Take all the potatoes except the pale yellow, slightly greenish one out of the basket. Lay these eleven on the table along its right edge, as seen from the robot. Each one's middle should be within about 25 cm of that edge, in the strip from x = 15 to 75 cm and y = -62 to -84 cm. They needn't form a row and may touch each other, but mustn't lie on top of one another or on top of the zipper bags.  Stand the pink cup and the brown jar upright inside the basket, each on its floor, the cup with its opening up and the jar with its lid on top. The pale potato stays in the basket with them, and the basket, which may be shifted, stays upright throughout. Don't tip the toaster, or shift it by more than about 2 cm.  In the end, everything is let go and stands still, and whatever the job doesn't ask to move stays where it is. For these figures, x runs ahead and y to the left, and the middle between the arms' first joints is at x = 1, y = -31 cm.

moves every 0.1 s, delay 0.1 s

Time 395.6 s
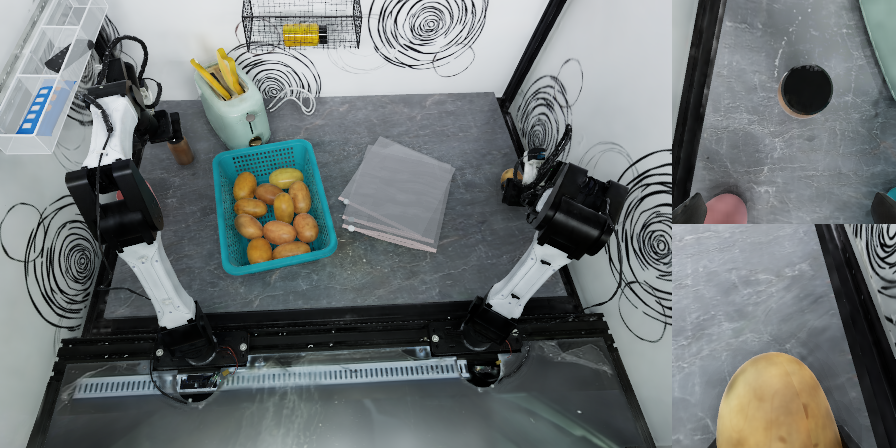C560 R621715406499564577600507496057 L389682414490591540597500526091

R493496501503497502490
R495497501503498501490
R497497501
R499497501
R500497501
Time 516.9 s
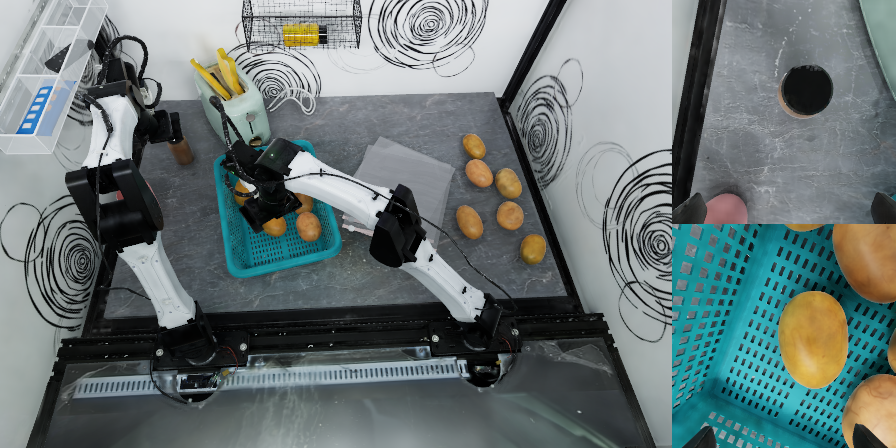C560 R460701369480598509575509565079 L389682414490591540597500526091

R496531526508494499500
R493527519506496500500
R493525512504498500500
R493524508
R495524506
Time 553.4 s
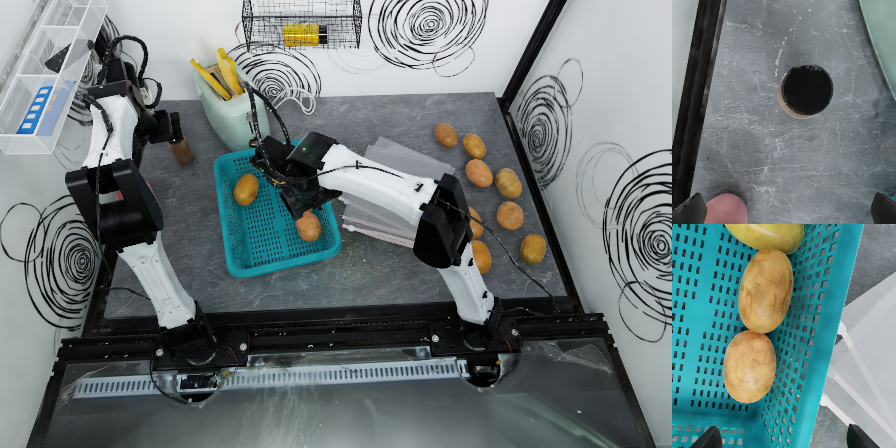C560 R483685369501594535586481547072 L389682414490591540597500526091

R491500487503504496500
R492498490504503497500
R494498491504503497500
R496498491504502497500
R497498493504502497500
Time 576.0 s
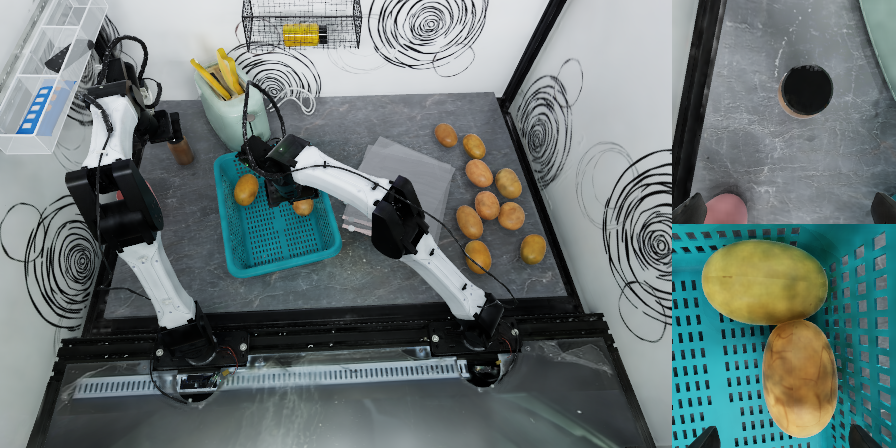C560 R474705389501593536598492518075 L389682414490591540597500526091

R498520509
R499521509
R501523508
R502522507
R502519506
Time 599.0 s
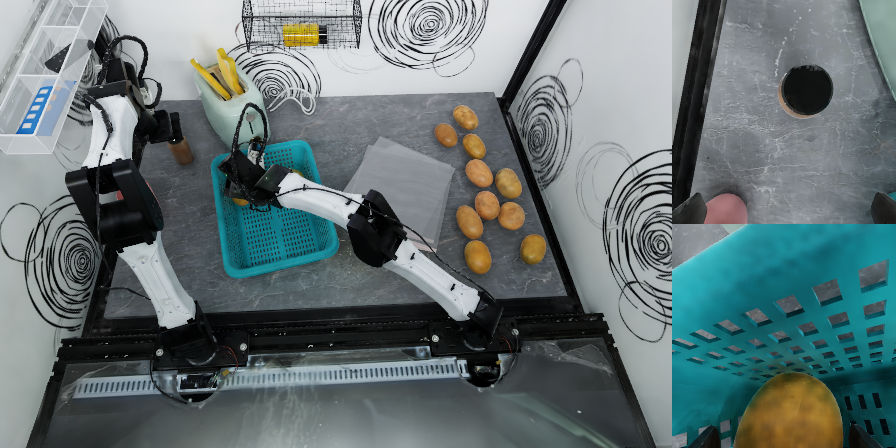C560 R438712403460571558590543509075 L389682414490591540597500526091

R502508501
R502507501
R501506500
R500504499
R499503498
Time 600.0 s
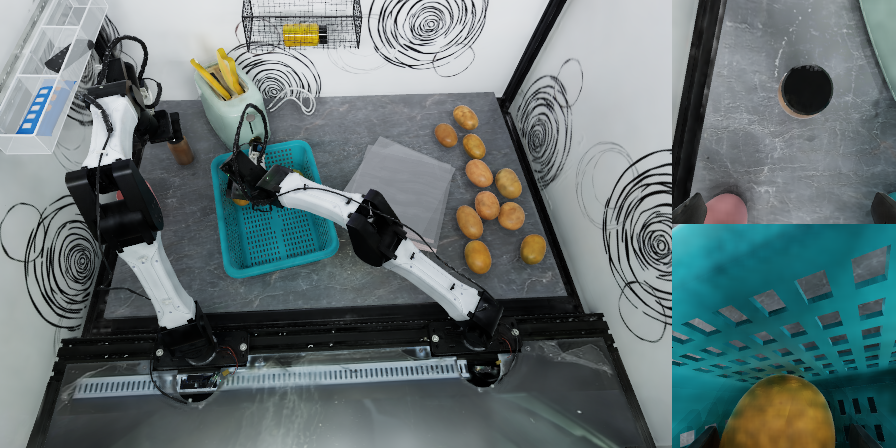C560 R439714403461572557590541510075 L389682414490591540597500526091

hold
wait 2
R499499500500500500460
R499498500500500500460
R500499500500500500460
R500498500500500500462
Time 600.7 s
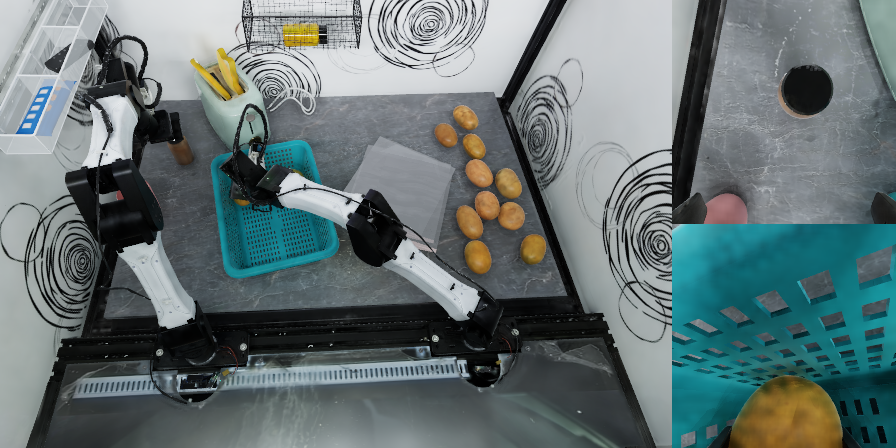C560 R439714403460572557590542510056 L389682414490591540597500526091

R500498500500500500462
R500498500500500500462
R500498500
hold
hold
hold
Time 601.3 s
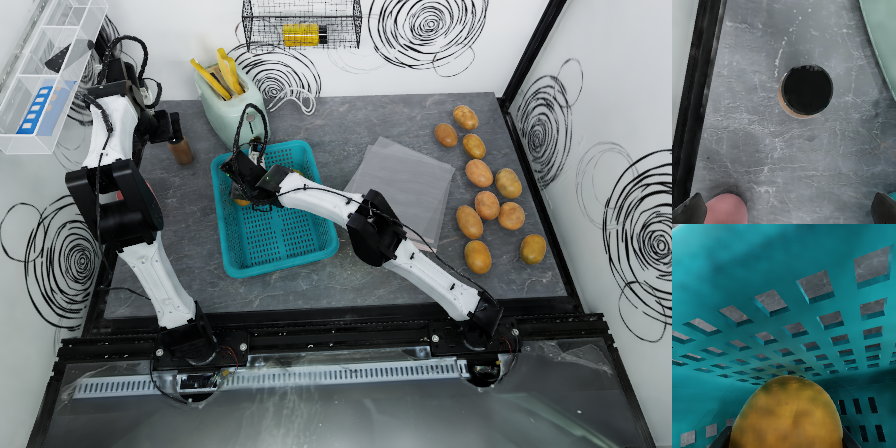C560 R439714403461572557590541510056 L389682414490591540597500526091

R507478491
R514456482
R528438480
R536421482501501501490
R523428491503501504490
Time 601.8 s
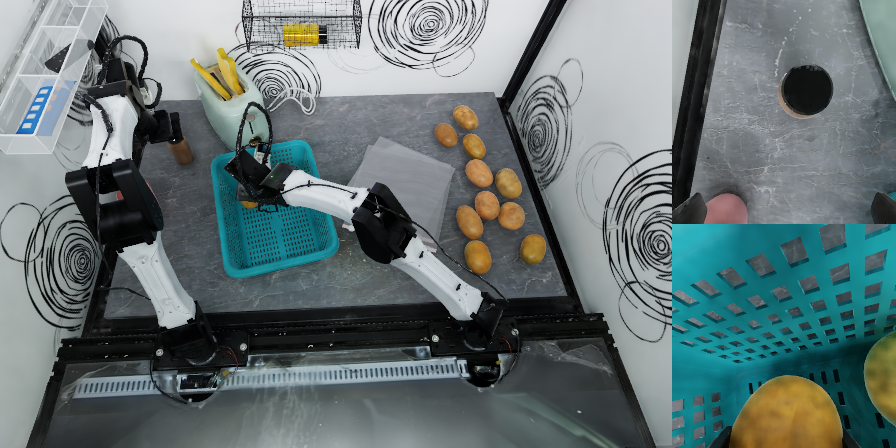C560 R447708398465576554593537509056 L389682414490591540597500526091

R528427498504501505490
R540436503503502503490
R558442506
R564436510502502500490
R544445507503501502490
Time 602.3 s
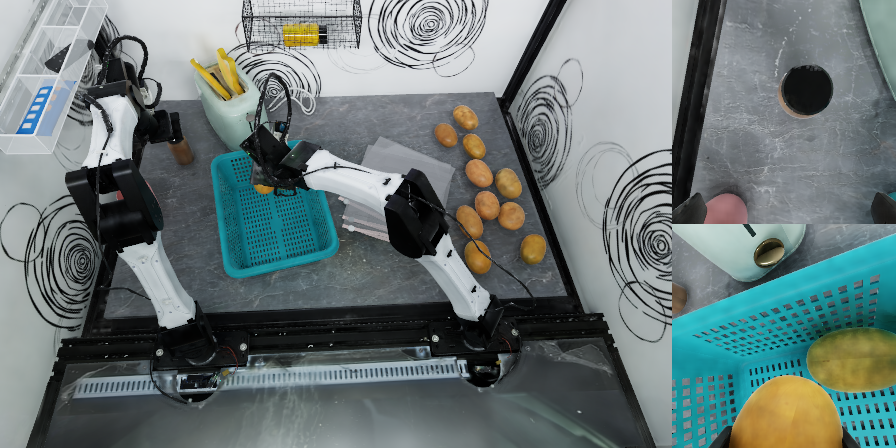C560 R462689400466576556593537506056 L389682414490591540597500526091

R542446505504500502490
R546452503503499500490
R557454503501499498490
R565446509502501499490
R562449509
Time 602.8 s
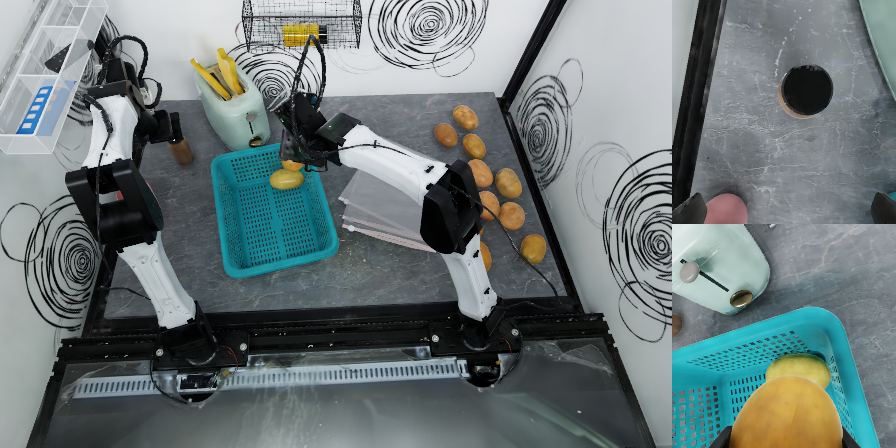C560 R484672407469575559593536503056 L389682414490591540597500526091

R554459504502500500490
R546469500
R531479497
R532482497501498499490
R536481499
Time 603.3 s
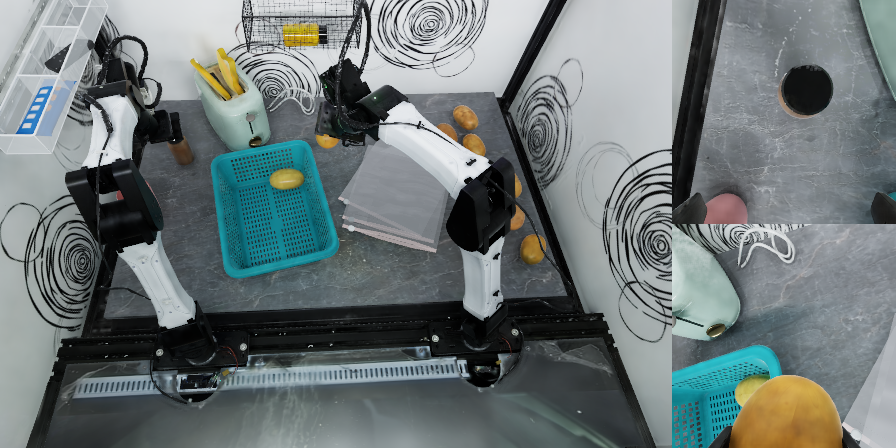C560 R498665411471576559594534502056 L389682414490591540597500526091

R544479502502499500490
R536477502503499501490
R535479502504499501490
R535484501504499500490
R540487502503499500490
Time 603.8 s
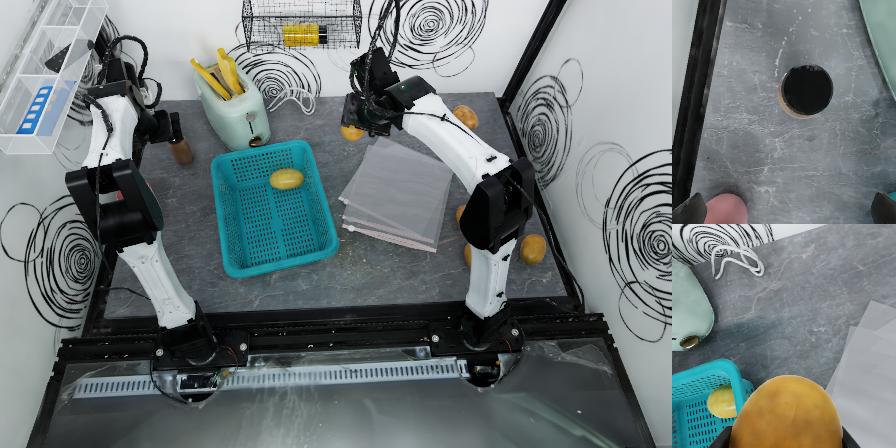C560 R513665415474577558595532500056 L389682414490591540597500526091

R533484503504499501490
R533485506505499501490
R532488505506498501490
R536491506506498501490
R529488505506498502490
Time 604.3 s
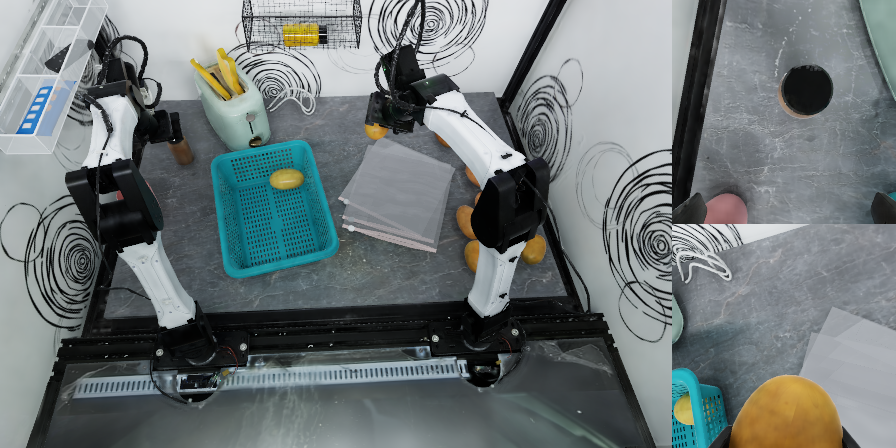C560 R528668420478579557596529497056 L389682414490591540597500526091

R529485508507498502490
R529485509508498502490
R533489510508498501490
R527488507507499501490
R528487508507499501490
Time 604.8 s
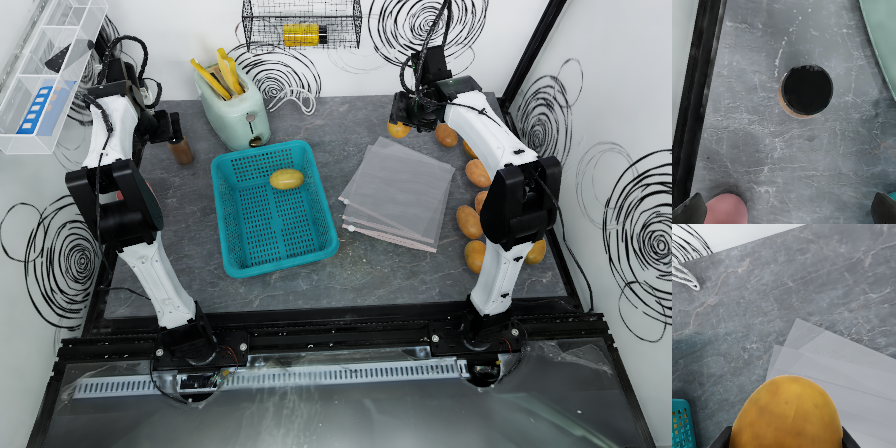C560 R544672425481579558596527494056 L389682414490591540597500526091

R529488509508498501490
R534492511507498500490
R528494509506498500490
R528495510506498500490
R528499511505498500490
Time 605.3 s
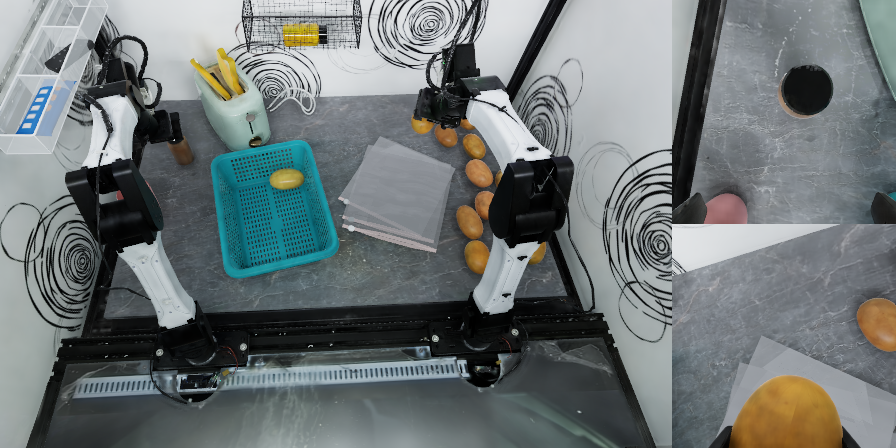C560 R557672429483578560596527493056 L389682414490591540597500526091

R532504513504498500490
R527506512503498500490
R528506513503498499490
R528502514504498499490
R533499517506498499490
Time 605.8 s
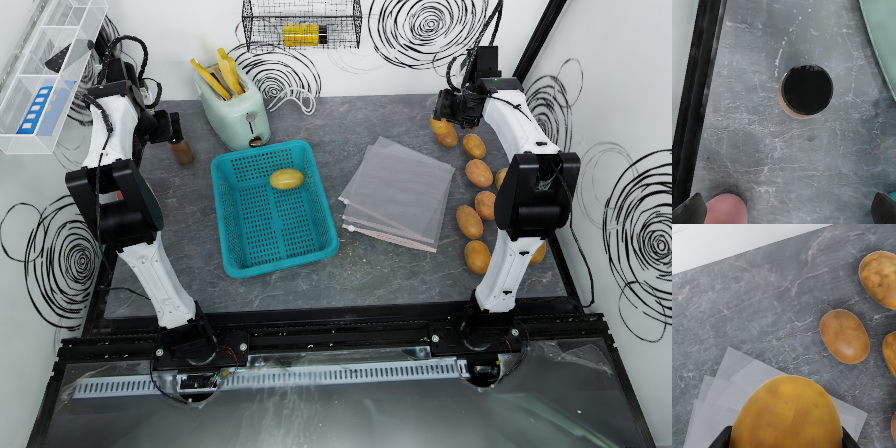C560 R569677433485579559597525492056 L389682414490591540597500526091

R527495516507498500490
R529495516507498500490
R528495517506498500490
R533497520506498499490
R527496516506498499490
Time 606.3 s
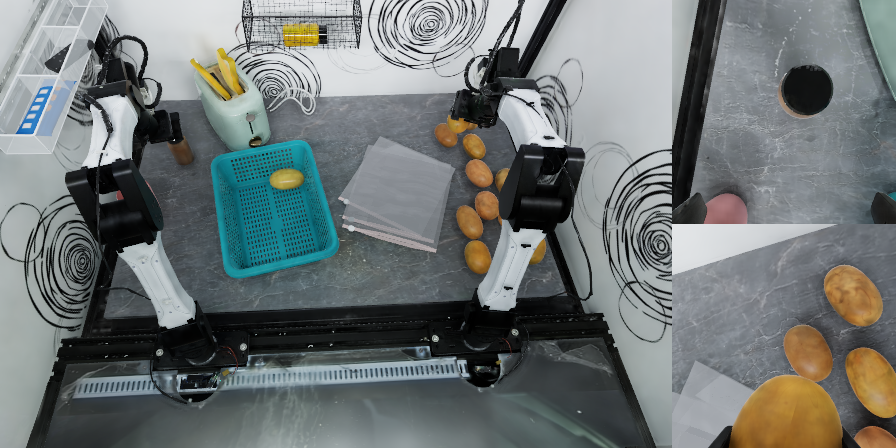C560 R585681439487579560597523490056 L389682414490591540597500526091

R528499514505498499490
R529499514505498499490
R534499518505498499490
R528498514505498500490
R529501512504498500490
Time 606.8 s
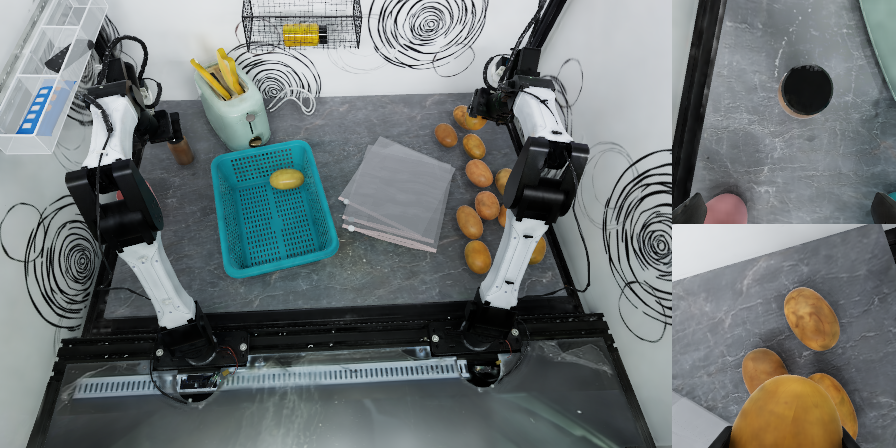C560 R598684444489578562597522489056 L389682414490591540597500526091

R528503511503497500490
R532504514503497500490
R526503510503498500490
R525510506
R523514506
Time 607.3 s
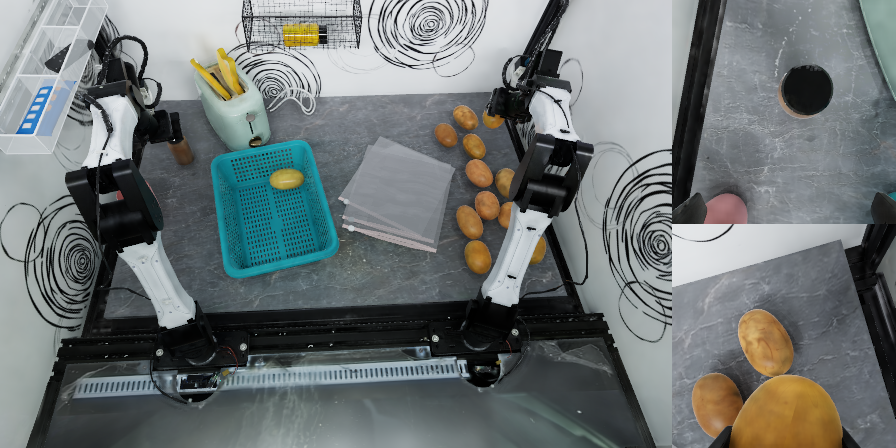C560 R611689448491578562597521488056 L389682414490591540597500526091

R516509507503497500490
R513516507503498500490
R511521506504498500490
R509523508505498500490
R506530506503498500490
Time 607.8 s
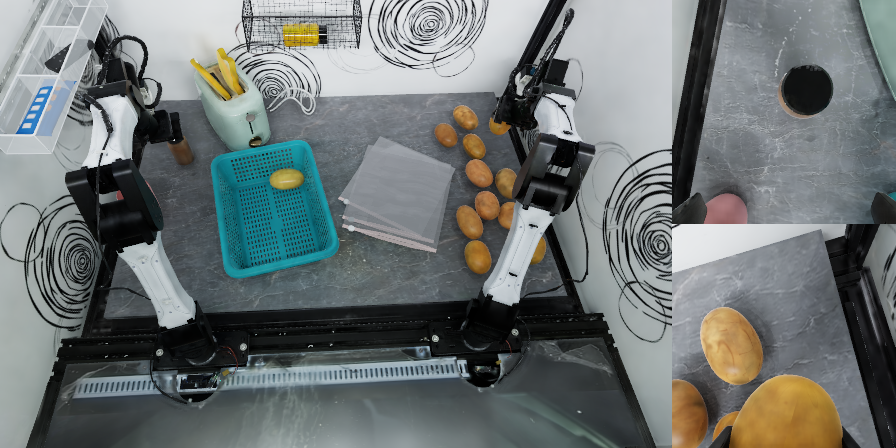C560 R617698450491578562597520489056 L389682414490591540597500526091

R503529504503499501490
R500523504503498501490
R499515504504499500490
R500510505505499500490
R499509504504499500490
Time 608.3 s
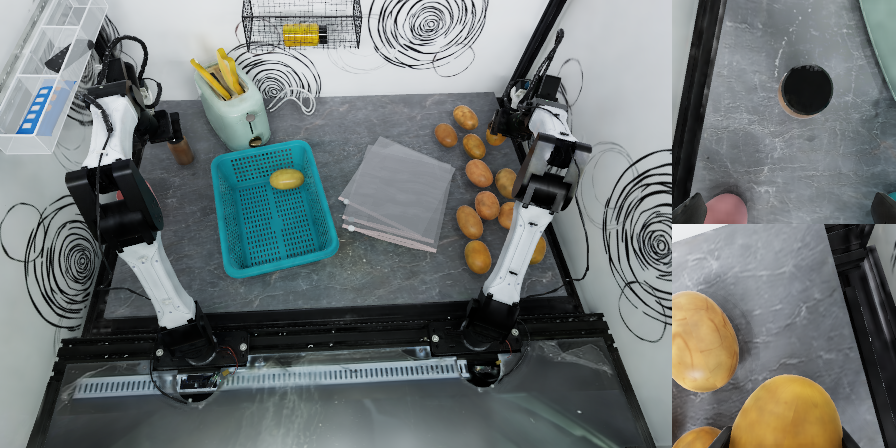C560 R618708450491578561597520489056 L389682414490591540597500526091

R499508504504499501490
R499508503503499501490
R498510502503499501490
R498511501
R498509501
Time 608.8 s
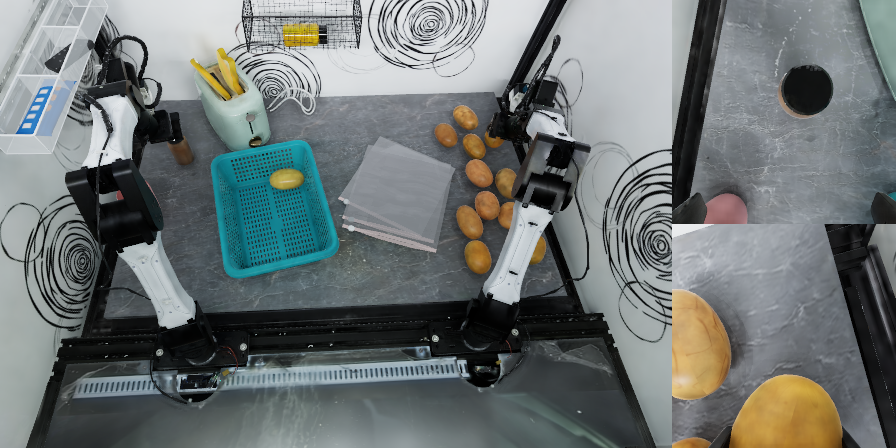C560 R618711451492578563597519489056 L389682414490591540597500526091

R498505501
R498502501
R498501501
R498501501
R498501500
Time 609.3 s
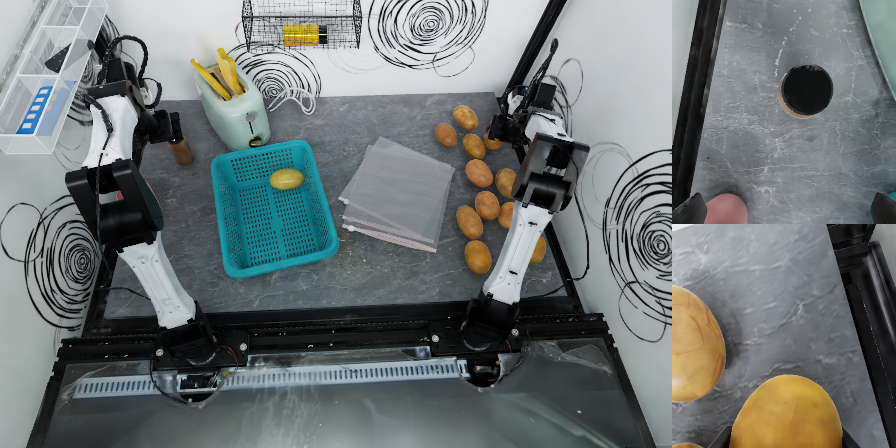C560 R618713451492577563598519489055 L389682414490591540597500526091

R498500500
hold
R500496501
R500496501
R501497500
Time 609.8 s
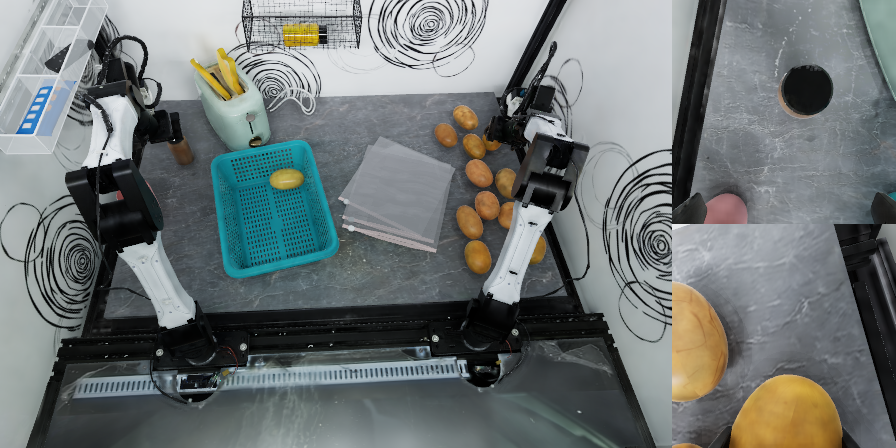C560 R617713451490576564597521491055 L389682414490591540597500526091

R500498500
R501497500
R500497500
R500497500500500500522
R500497500500500500522
R500497500500500500520
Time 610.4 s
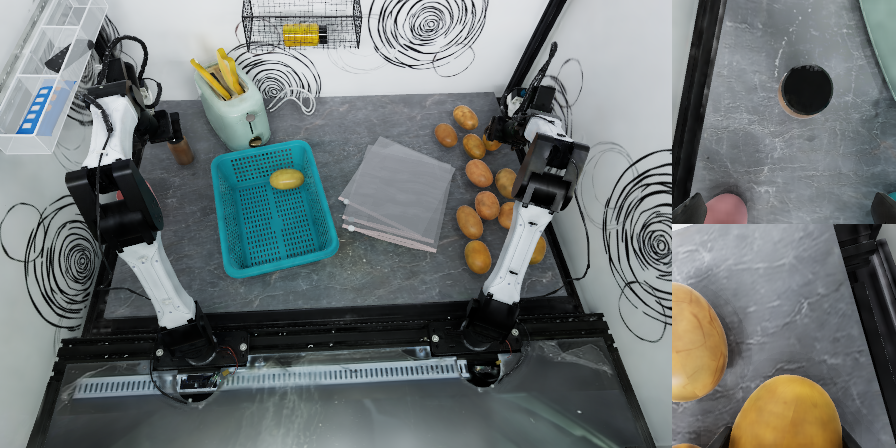C560 R617714451490576564597521491076 L389682414490591540597500526091

R500497500
R500498500
R500498500
R501482494
R501466488
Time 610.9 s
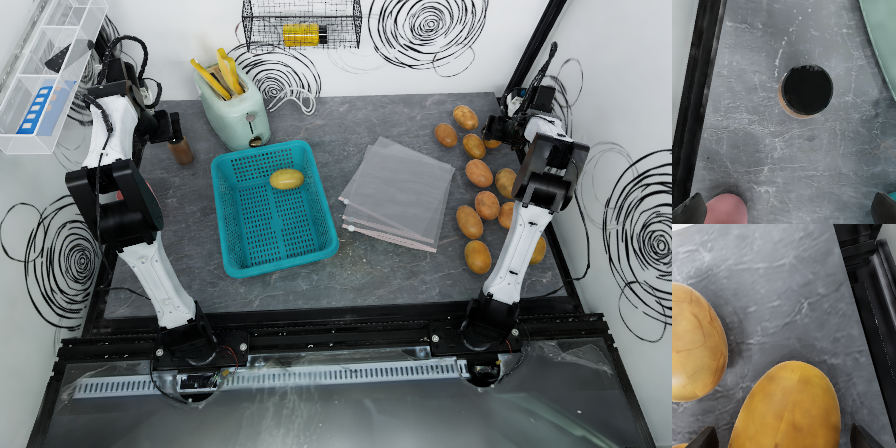C560 R617714451490576564597521490076 L389682414490591540597500526091

R502451483
R502438482
R501436481
R499442479
R498462485
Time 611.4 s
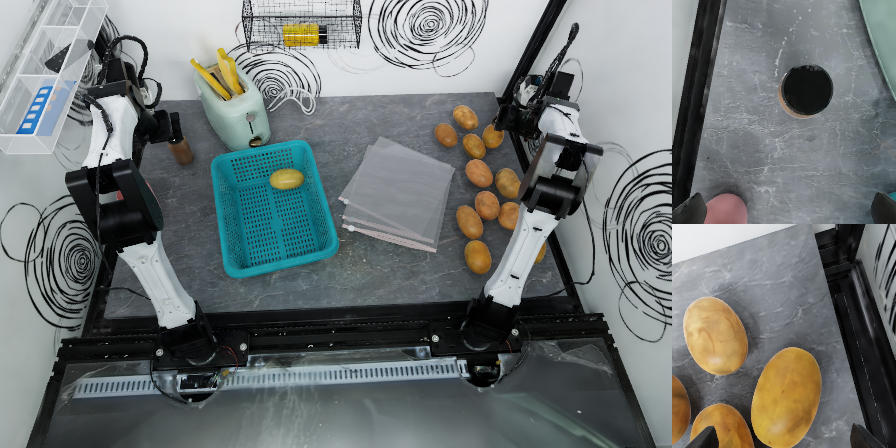C560 R619695445491576565597521489077 L389682414490591540597500526091

R497477490
R497489495
R497493497
R498492499
R498491500
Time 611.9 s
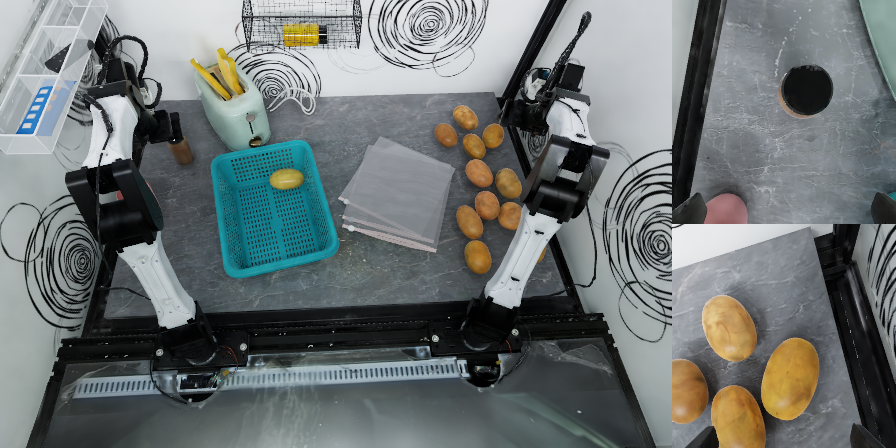C560 R619692443490577563597522489077 L389682414490591540597500526091

R499491501
R499491501
R499491501
R499493501
R499496501
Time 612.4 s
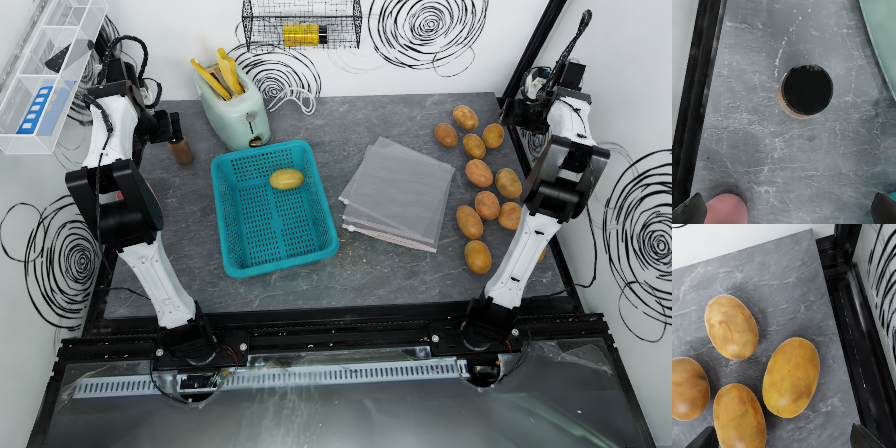C560 R619690443490576564597521490077 L389682414490591540597500526091

hold
hold
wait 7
L502512508500500500493
L503524517500500500493
L504534524
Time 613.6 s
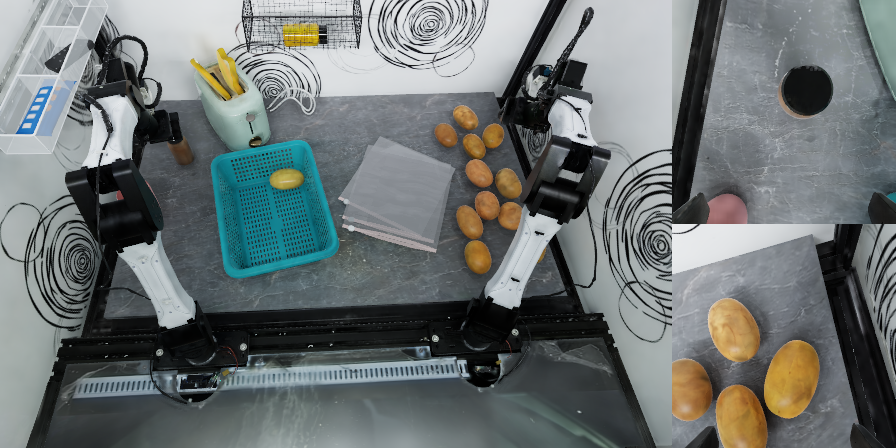C560 R619689443490576564597521490077 L389682415489591541597500526085

L504544529499499499500
L504545530
L501537530
L500521525503499500500
L498514524504499501500
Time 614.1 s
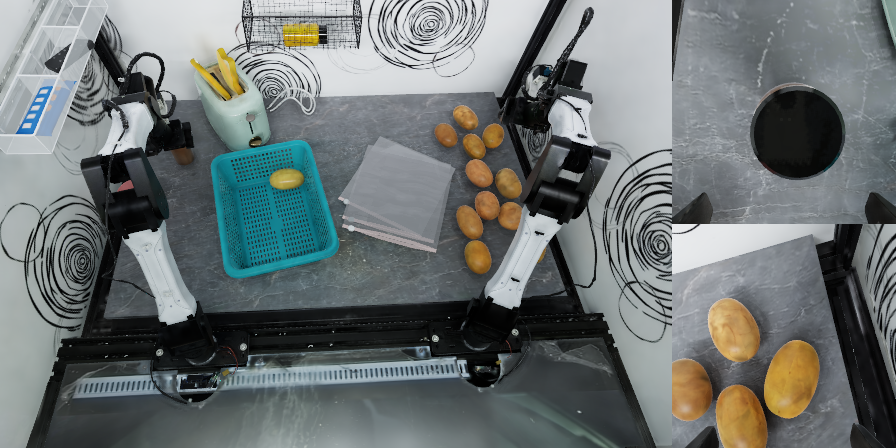C560 R619689443490576564597521490077 L390700423492593536597499525085

L497511521504499501500
L497514520503499501500
L498517516
L499516514
L499513512
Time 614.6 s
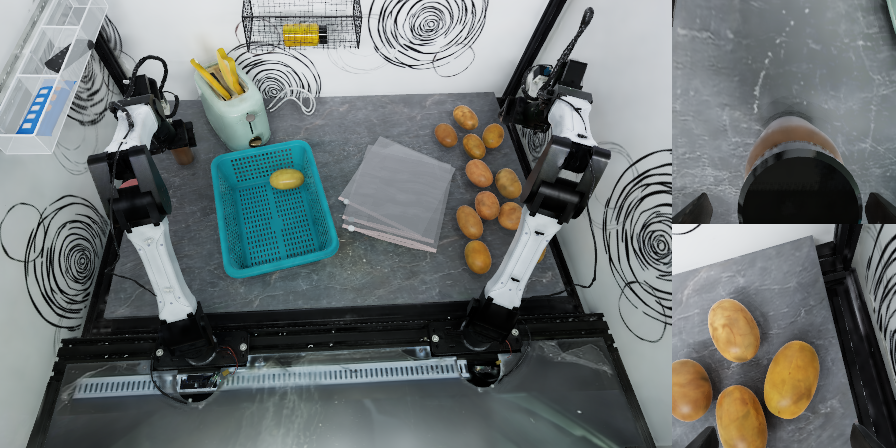C560 R619689443490576564597521490077 L389704428491592538597498526085

L499510512
L499510512
L499511512
L500511511
L500509509
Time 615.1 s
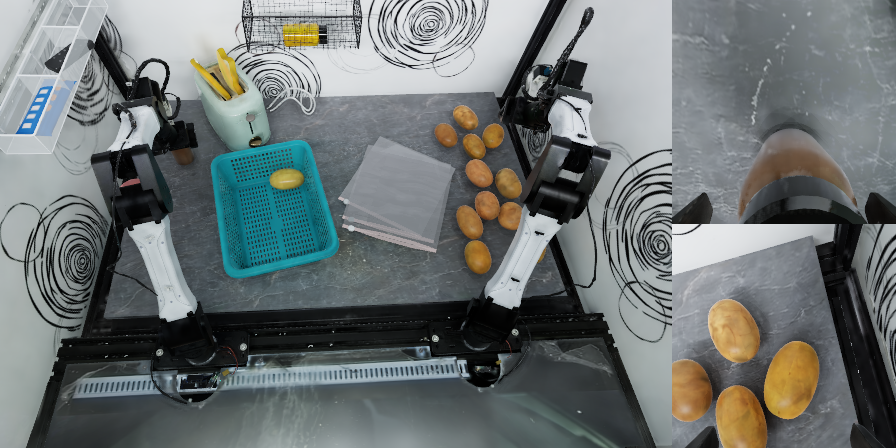C560 R619689443490576564597521490077 L388707430491592539597498526085

L500506507
L500504506
L500503506
L500504506
L501504506
L501504505
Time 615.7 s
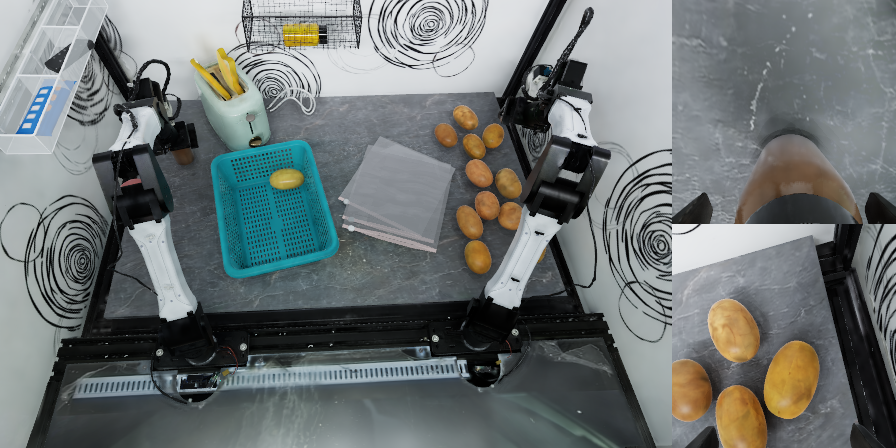C560 R619689443490576564597521490077 L388708431491591539597499526085

L501503502
hold
hold
L499499500500500500460
L499499500500500500460
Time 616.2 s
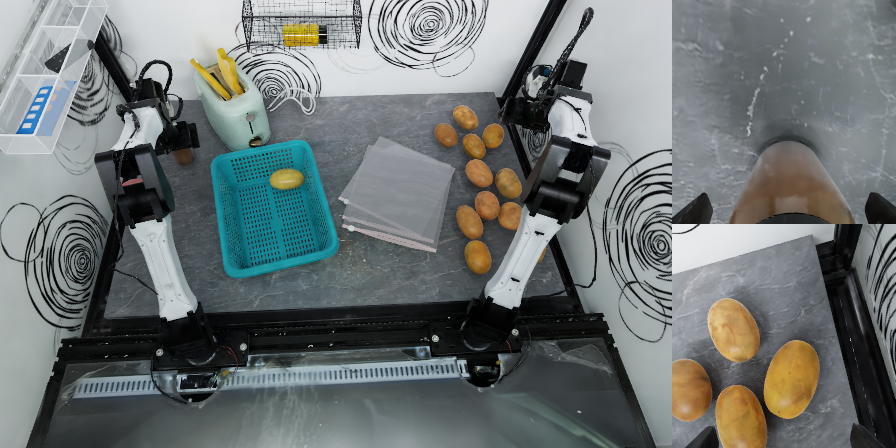C560 R619689443490576564597521490077 L388709432490591539596499526065

L500499500500500500460
L499500499499500500471
L500500499499500500472
L500500499500500500472
hold
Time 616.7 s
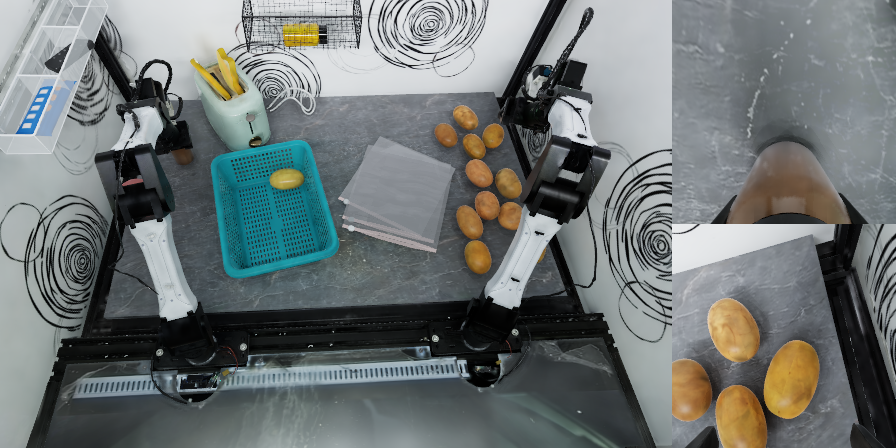C560 R619689443490576564597521490077 L388709432490591540596499526047

hold
L500477498
L500454498
L507437494
L513428491
L527433477
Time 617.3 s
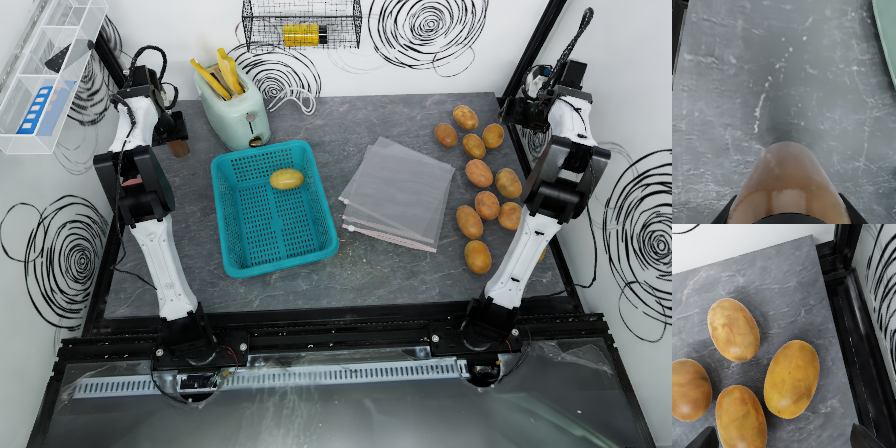C560 R619689443490576564597521490077 L389697433490591540596499527047

L539430466
L531436473
L533434471504500500490
L533439467503498500490
L540444458
